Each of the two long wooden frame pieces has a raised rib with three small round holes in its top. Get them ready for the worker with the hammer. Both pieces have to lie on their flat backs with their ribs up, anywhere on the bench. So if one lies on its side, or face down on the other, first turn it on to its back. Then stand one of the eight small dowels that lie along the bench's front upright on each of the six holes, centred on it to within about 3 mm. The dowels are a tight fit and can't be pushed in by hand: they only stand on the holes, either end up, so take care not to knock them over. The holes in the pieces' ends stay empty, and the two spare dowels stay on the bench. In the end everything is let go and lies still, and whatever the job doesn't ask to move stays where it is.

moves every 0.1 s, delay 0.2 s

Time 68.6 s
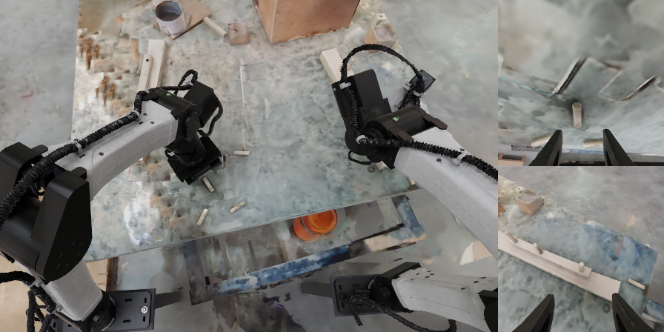C569 R579636332560559555568500427056 L481671310519597486582492557039

L498500497
L498500497
L498500498
hold
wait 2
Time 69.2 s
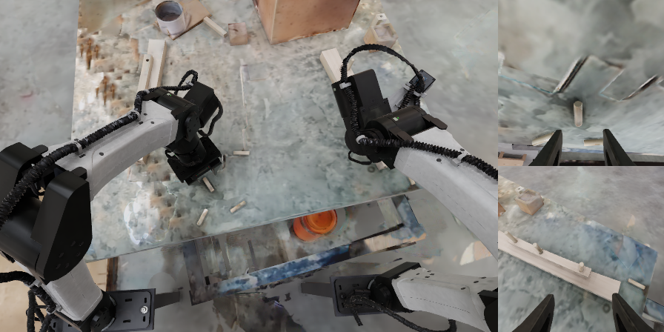C569 R579636332560559555568500427056 L481671310519597486582492557039

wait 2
L499506501499500501500
L499510501498500502500
L499510501498500502500
L499510501498500502500
L499508501498500501500
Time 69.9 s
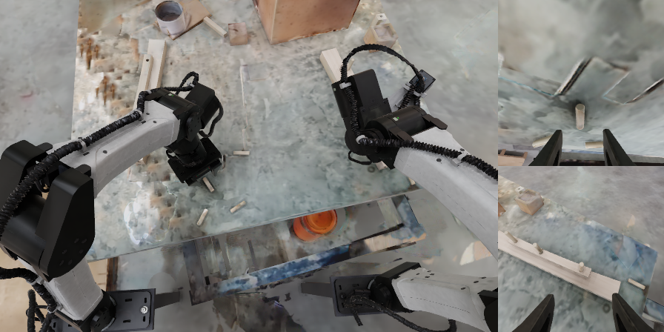C569 R579636332560559555568500427056 L481672309518597483582495557039

L499508502
L499509501498500502500
L499509501
L499507502
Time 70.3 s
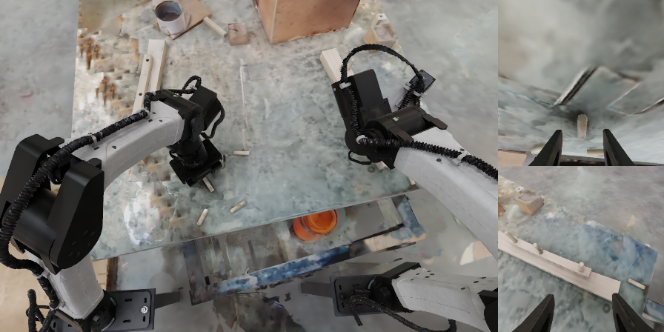C569 R579636332560559555568500427056 L481675309517597481582497557039

L499504501
L499502502
L499502502
L499502502
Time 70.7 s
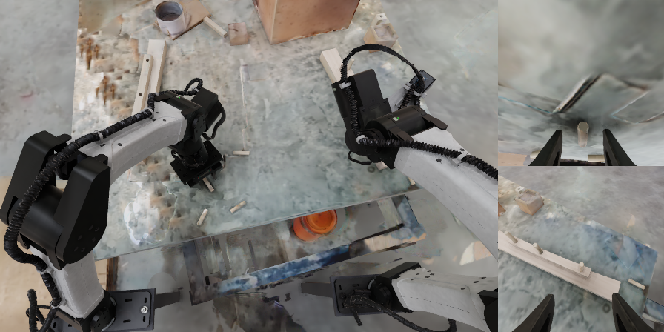C569 R579636332560559555568500427056 L481677309516597479582499557039

L499502502
L499502502
L499502502
L500502502
L500502502
L500501502
hold
hold
L501501501500501500469
L500500501500501500469
L500500501500500500485
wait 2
